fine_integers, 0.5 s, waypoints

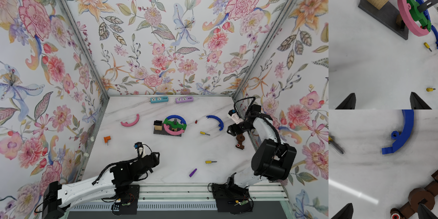R 330 -385 120, 32 14 -94, 40 -92 1, 75. L 160 125 118, 67 -41 -62, 9 -78 61, 63. Camera -128 70 892, 63 -1 -77, -1 -100 0
32980,-38508,12047,-29623,-6244,-5393,7458,16004,12488,11790,23647,4161,8745,6261

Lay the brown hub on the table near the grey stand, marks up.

32233,-45523,8759,-30384,-3452,-5353,7564,14530,15666,9592,25965,4008,10753,6166
